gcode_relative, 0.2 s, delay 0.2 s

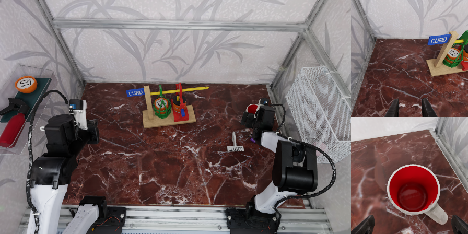R 443 -381 102, 79 -20 -58, -24 -97 0, 95. L 246 302 334, 87 0 -49, 0 -100 0, 27. Camera -146 6 945, 57 0 -82, 2 -100 1

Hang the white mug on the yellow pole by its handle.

T1 G91 G1 X8.2 Y-2.8 Z-16.0 A0.5 B-0.3 C1.0 S95.8
T2 G91 G1 X0.0 Y0.0 Z0.0 A0.0 B0.0 C0.0 S28.4
